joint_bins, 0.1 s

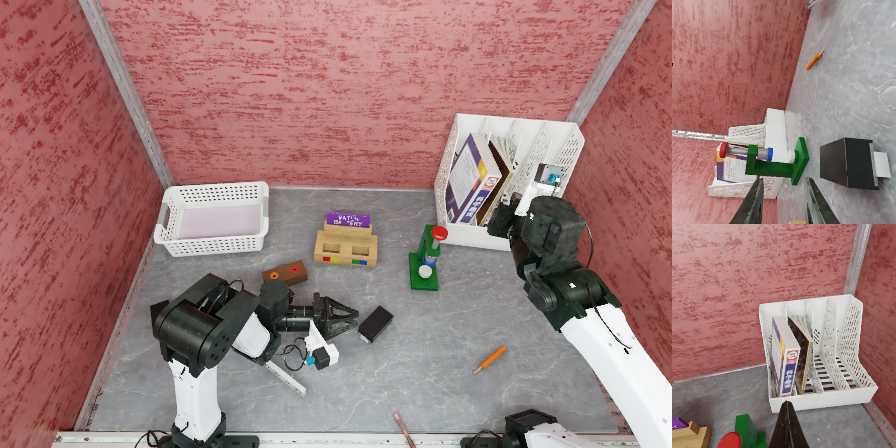R joints 15 63 65 -15 25 10, 371 -279 370, 96 -19 -21, -21 -98 -5, 0. L joints -27 109 26 74 60 86, 251 18 104, 6 -99 -9, -22 7 -97, 30. Camera -128 71 884, 64 -2 -77, 0 -100 2

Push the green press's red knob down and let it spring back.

130 134 134 123 127 128 0 128 128 128 128 128 128 84
